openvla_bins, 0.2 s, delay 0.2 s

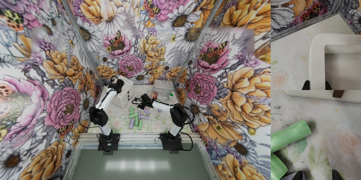R 41 184 903, -52 31 80, 42 -72 55, 42. L -262 22 818, -60 11 79, 50 -73 47, 17. Camera 901, 1 -65 -76

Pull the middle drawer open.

110 117 142 136 110 146 113 128 128 128 128 128 128 8
